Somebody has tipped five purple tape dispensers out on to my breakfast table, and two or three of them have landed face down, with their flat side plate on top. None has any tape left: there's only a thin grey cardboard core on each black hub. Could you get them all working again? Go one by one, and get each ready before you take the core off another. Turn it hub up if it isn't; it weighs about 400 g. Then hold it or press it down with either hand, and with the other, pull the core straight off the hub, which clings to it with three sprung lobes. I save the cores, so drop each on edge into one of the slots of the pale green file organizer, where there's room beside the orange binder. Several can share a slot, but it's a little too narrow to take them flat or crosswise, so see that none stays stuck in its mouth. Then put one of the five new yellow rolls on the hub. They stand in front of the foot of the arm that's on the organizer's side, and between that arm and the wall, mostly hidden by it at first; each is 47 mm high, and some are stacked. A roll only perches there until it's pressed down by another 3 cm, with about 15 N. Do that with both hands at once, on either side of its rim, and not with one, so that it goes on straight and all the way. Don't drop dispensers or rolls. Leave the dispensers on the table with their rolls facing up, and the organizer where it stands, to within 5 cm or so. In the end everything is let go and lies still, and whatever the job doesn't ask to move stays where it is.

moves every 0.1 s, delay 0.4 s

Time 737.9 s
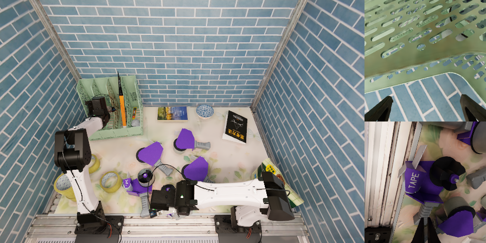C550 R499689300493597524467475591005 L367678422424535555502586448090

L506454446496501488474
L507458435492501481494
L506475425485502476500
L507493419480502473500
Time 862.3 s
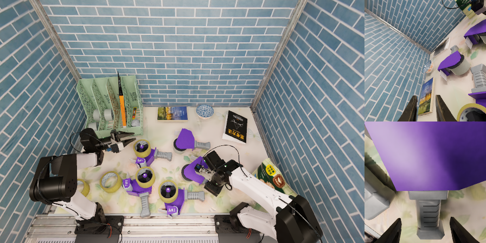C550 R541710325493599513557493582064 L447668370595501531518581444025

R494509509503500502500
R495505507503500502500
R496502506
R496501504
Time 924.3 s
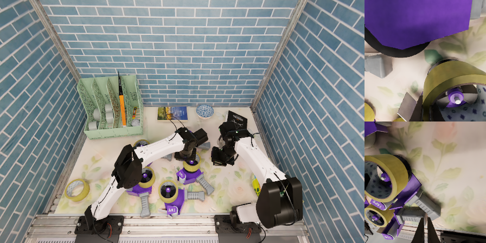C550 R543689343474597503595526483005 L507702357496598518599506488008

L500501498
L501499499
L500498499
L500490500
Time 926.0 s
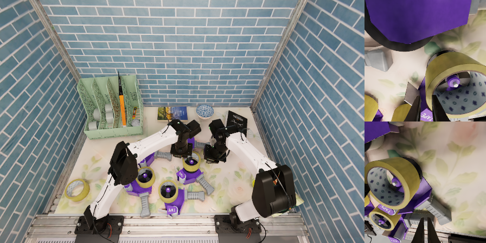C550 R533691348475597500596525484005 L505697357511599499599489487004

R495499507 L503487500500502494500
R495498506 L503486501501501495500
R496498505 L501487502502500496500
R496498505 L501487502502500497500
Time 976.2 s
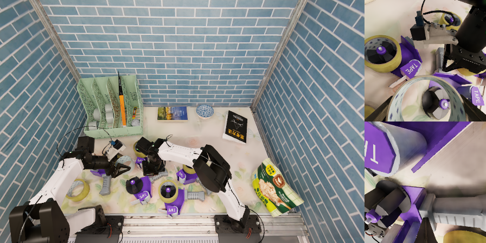C550 R463709336471595486592532524000 L437685345572563530558470424080

R504483491510469498507 L480495523476478485490
R504486490511466498500 L480495524475478485490
R504488489511466497500 L480495524475478485490
R504490489512465497500 L480496525475478485490
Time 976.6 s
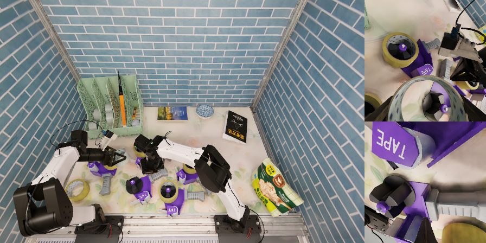C550 R462702336472595487588531536003 L429682354573560533567448446080

R504491489512465497500 L480497524475478485490
R504492490512465497500 L480497524474477484490
R503491490512465498500 L479497525474477484490
R502489491512466498500 L478498525474477484490
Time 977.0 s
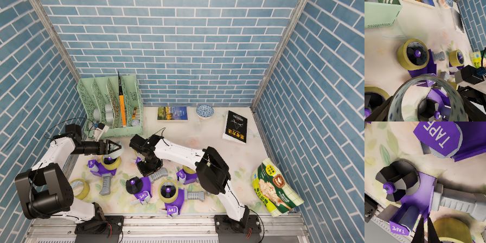C550 R462698333477597489573524564005 L422680363573558536568432473080

R502488490512466498500 L478499525474477484490
R501486490512466499500 L478500525473477484490
R501486490512465499500 L479500525473477484490
R502485491512465499500 L479501525473477484490
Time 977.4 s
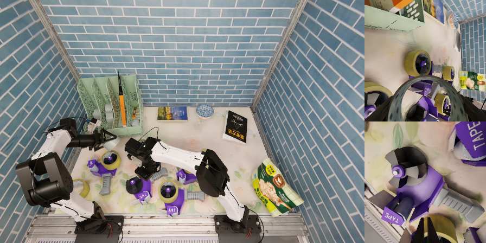C550 R462697329483598493548515586005 L415677372572557540561421503080

R501482491512465500500 L478502525473477484490
R500480491512466501500 L478503525473476484490
R500478490512466502500 L477504526473476485490
R500476490512466502500 L478506526472476485490
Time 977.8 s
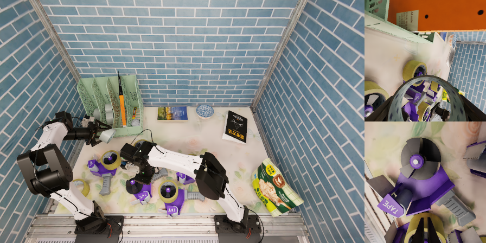C550 R462696325488599498518505598005 L408675382570556544546417532080

R501476489512465502500 L477507526472476485490
R503480489512465501500 L477511526471476485490
R504483488512466500500 L477513525470475486490
R503487488512466500500 L479517526470475486490
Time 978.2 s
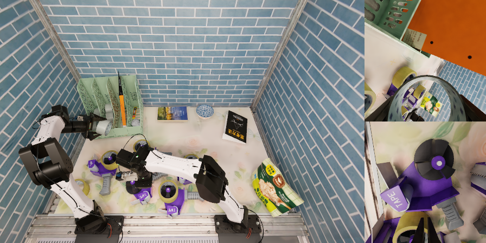C550 R460694322488599503485495599005 L401673392569555547525421556080

R501489488512466501500 L481520526470476486490
R501492491511469501500 L485528529476481489490
R500494495510472502500 L490534531481487493490
R500494499508479502500 L495535526485492496490
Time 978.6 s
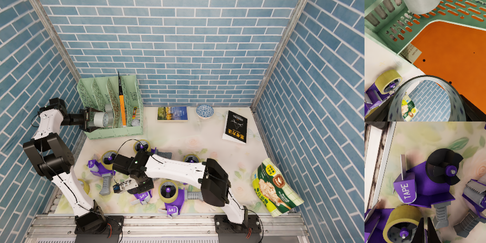C550 R461691317488599509454486588005 L394672402566557550501433574080

R500494500506483503500 L497531521489494498490
R500492500504489503500 L501523511491497499490
R501491499503493503500 L502517504493497500490
R501489499502495503500 L501514501494498500490
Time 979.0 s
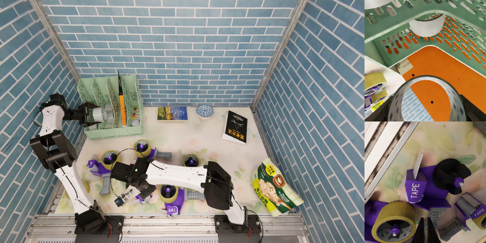C550 R461692315486598514432481570005 L389677412564558551484445582080

R501489498501497503500 L501514500494498501490
R502490498501497503500 L501514500495499501490
R502490498501498503500 L501514500495499501490
R502491498501498503500 L501513500495499501490
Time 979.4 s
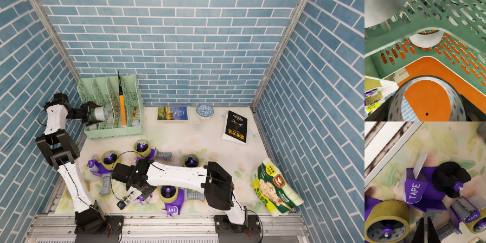C550 R460693315485598515427479565005 L389679415564559550482448584080

R501494499 L501512499496499500490
L500508499497499500490
R500502500 L500504499
R500503500 L500503499
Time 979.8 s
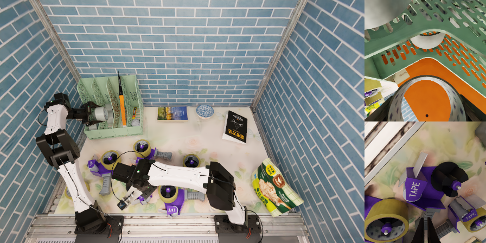C550 R461691315483597516426476563005 L389681415563560549482450585080

R500502500 L500502499
R500502500 L500502499
hold
R501502500
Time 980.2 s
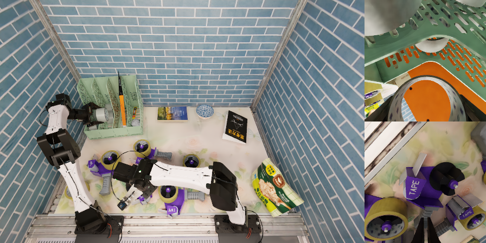C550 R461690315481597516426475562005 L389682415562562548481452586080

hold
hold
hold
hold
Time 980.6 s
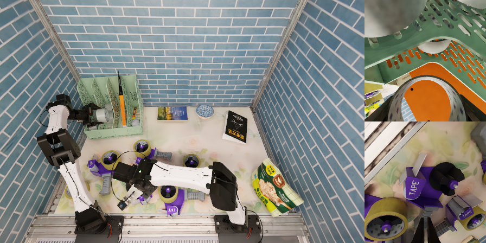C550 R461690315481597516426475562005 L389683415562562548481453586080

L500499501501500500514
L500499500501500500512
L500498500500500500509
L500497500
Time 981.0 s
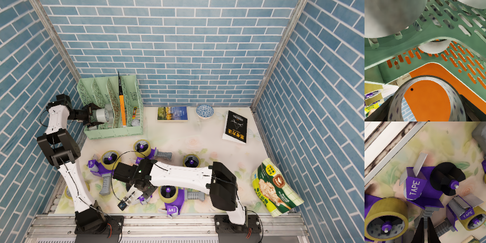C550 R461690315482597516426476562005 L389683415562562548481452586080

L500496500
L500496500
L500496500
L500496500
